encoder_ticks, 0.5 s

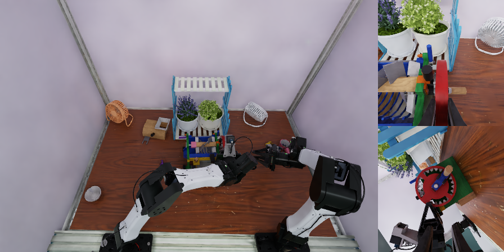R joints -19 99 52 -33 -75 37, 332 -245 126, 35 90 -27, -49 -7 -87, 25. L joints -64 123 92 -15 -56 -40, 350 -106 147, 92 1 -40, 1 -100 0, 15. Camera -115 58 882, 64 0 -77, 0 -100 0
1832,3176,2645,1676,1200,2468,25,1322,3442,3095,1880,1405,1590,15

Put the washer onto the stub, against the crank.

1832,3176,2645,1676,1200,2468,25,1323,3436,3083,1884,1402,1593,0
